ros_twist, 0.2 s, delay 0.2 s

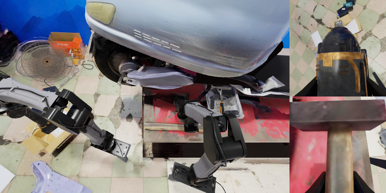R 249 -187 31, 10 -54 -84, -97 -26 5, 44. L -20 631 261, -2 53 -85, 79 -51 -34, 65. Camera -83 -2 812, 48 17 -86, 34 -94 0

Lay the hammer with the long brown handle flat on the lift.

right_twist: {linear: {x: 0.000, y: 0.002, z: -0.028}, angular: {x: 0.02, y: 0.04, z: -0.01}}
right_gripper: {position: 0.000}
left_twist: {linear: {x: 0.000, y: 0.002, z: 0.000}, angular: {x: 0.00, y: 0.00, z: 0.00}}
left_gripper: {position: 0.024}
